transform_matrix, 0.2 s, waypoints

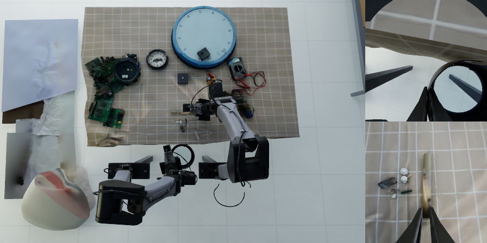R 297 -102 24, 1 53 -85, 100 -2 0, 16. L 60 24 -45, 40 13 -91, 22 -97 -4, 6. Camera 161 -44 823, 11 0 -99, 0 -100 0
right matrix: 0.012 1.000 0.010 0.297 0.847 -0.015 0.532 -0.102 0.532 0.002 -0.847 0.024; gripper: 0.016
left matrix: 0.888 0.220 0.404 0.060 0.185 -0.975 0.125 0.024 0.422 -0.037 -0.906 -0.045; gripper: 0.006

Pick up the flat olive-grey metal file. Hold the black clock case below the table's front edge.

right matrix: 0.019 1.000 0.002 0.292 0.849 -0.018 0.528 -0.105 0.528 -0.008 -0.849 0.012; gripper: 0.000
left matrix: 0.877 0.282 0.389 0.071 0.241 -0.959 0.151 0.024 0.416 -0.038 -0.909 -0.045; gripper: 0.000
